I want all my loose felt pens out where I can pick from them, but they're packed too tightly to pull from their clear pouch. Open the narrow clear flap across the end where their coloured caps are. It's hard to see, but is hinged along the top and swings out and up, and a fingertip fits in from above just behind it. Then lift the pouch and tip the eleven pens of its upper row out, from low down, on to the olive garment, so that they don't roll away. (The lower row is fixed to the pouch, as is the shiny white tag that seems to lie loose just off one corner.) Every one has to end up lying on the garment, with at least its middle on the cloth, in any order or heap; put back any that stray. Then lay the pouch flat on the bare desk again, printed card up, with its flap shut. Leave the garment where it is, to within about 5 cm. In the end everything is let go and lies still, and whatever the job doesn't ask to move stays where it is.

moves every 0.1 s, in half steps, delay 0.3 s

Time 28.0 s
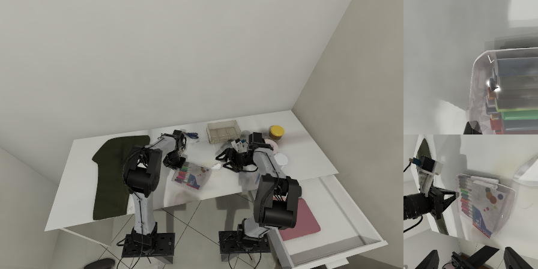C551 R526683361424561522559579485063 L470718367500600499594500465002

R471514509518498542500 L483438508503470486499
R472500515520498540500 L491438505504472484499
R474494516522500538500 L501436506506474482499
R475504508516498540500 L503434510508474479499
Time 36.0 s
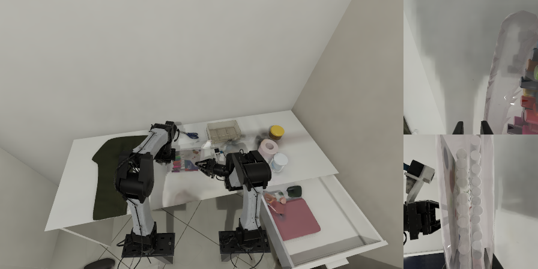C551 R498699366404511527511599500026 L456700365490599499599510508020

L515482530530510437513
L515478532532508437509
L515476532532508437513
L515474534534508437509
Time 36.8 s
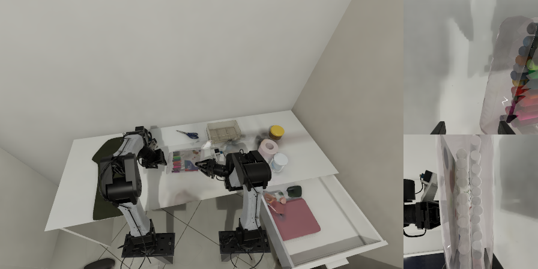C551 R498700365404511527511599500026 L453702364542590508589457512052

L525490527530502437500
L525486527532500437500
L525484527532500437500
L525482527532498439500
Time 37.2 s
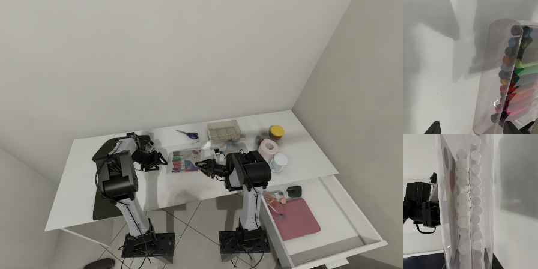C551 R498700365404511527511599500026 L455705364565575512574434513058

L537480528532498443500
L548476525531498449500
L550472525530498463500
L544470526529498475500
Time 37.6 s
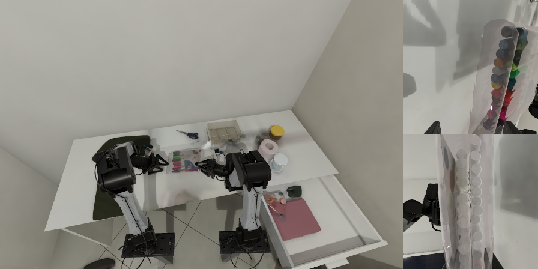C551 R498700365404511527511599500026 L459708365583553516551415513058

L531466527526498484500
L515462528525496488500
L503452528525496490500
L498446524525498492500
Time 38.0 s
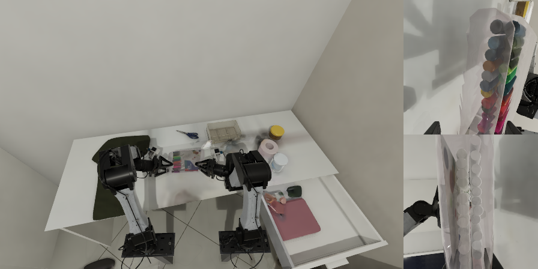C551 R498700365404511527511599500026 L466708365588544517543410511058

L496440522523498492500
L492438521523500492500
L490434523525500492500
L486434523525500492500
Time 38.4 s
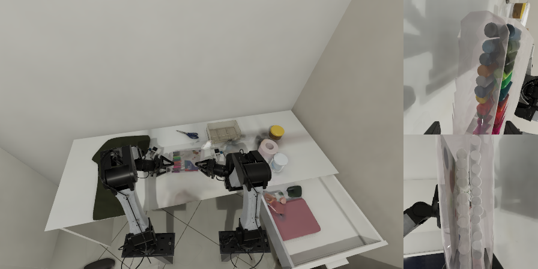C551 R498700365404511527511599499026 L466707365588544518542410512058

L488440519525500494500
L488440519525500494500
L490440519525500494500
L490442519525498494500
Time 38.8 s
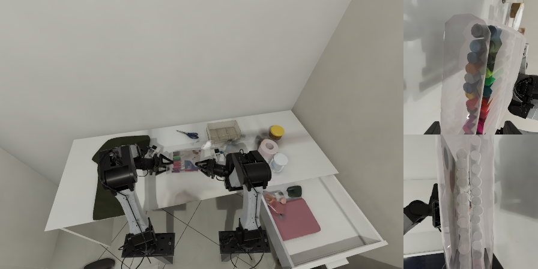C551 R498700365404511527511599499026 L465704366588543518542410512058

L490444519525498494500
L490444519525498494500
L492446519525500494500
L494448520525500494500
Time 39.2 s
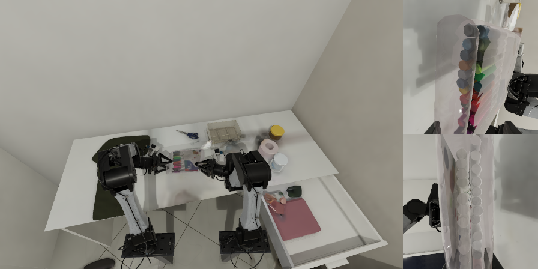C551 R498700365404511527511599500026 L464702366589543518541410512059

L496452520525500494500
L498454518525498494500
R500504500 L498456520525498494500
R500504500 L500458518523498494500
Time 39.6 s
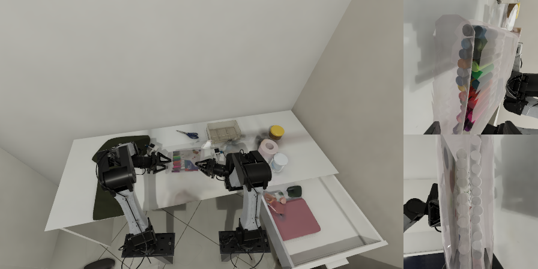C551 R498699365404511527511599500026 L463701366589543518542410511059

R500504500 L500468516519498494500
R500504500 L499486510510500497500
R500504500 L499500506
R500504500 L497502506
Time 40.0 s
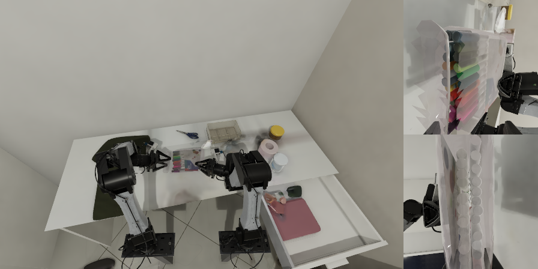C551 R498699365404511527511599500026 L463695367589539522540408504059

R500504500 L498502504
R500504500 L498504504
R500504500 L500504502
R500504500 L500504502
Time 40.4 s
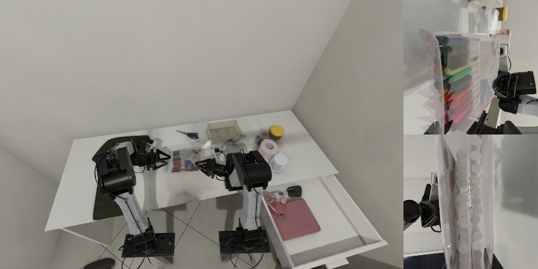C551 R498699365404511527511599501026 L463695368589539522540408502059

L500504500
L500504500
L500504500
L500504500
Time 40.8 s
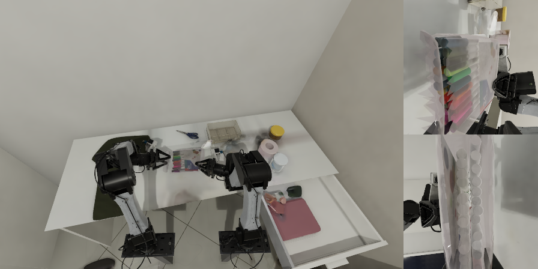C551 R498699366404511527511599500026 L463694368589539523540408501059

L478496502502500500500
L458486502506500501500
L434476497508496505488
L425474485505496509488
L426474475501496510493
R485498492 L427480465494494516489
R471498485 L428488455486490521490
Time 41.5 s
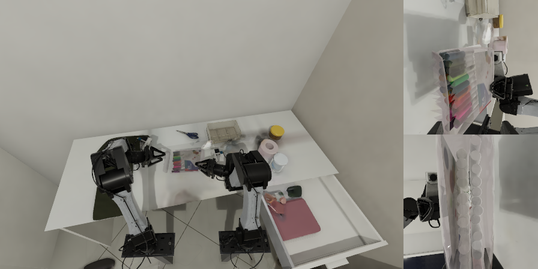C551 R498700365404511527511599499026 L453690371588538530541409495048

R464498480502498500490 L434492451482488524495
R447500471 L434484451483486528490
R437498468502500502490 L432474453485484533489
R433498465 L434476455483484530494
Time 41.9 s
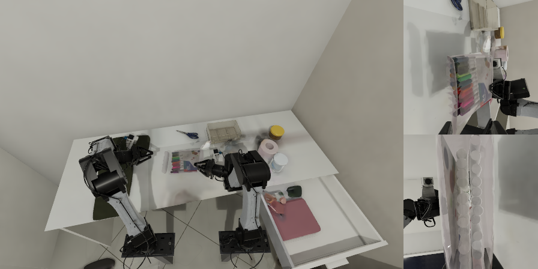C551 R494700363404512525512599499026 L440687369583542537546411499037

R431494467504502502490 L432480455481482528490
R433492471504504502490 L432486455479482528490
R430490473506504503490 L430486453479480528494
R453490485506506503490 L454490461482486522500
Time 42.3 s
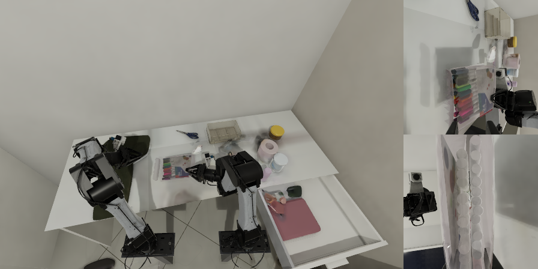C551 R483702356403513520513599498026 L428682365572552545556418505023

R451490487506508503490 L454486461482486522491
R445486488506508505490 L450486461482484522491
R429486483506508505490 L434482457481480526500
R443482488506506505490 L451486463484484522500
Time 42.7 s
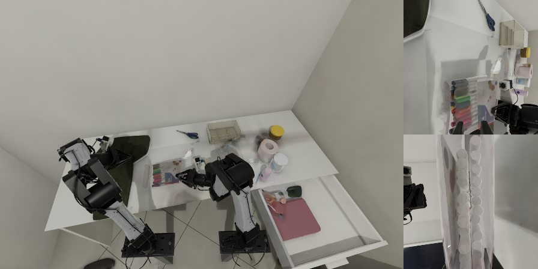C551 R473703350403514517514599499026 L419680362563560549563423513012

R442478498508508505490 L459486466484486521494
R435478504508508503490 L463490466482486518494
R421480502506510501490 L453488465484484521500
R440484498504506502490 L465490468486488519500
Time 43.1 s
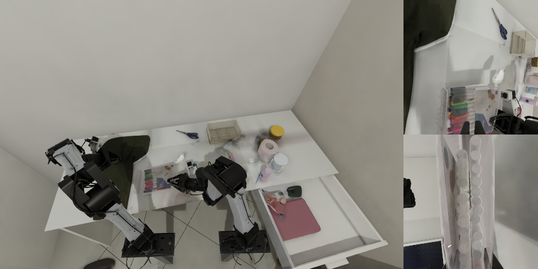C551 R462704344403516516516599499026 L409677359552567553568430522000

R440492500502508498490 L482494474487492513500
R435496508501510494490 L496496480489496509500
R418492512503512494490 L498498482489498509500
R437486508502508496490 L500498484489498509500
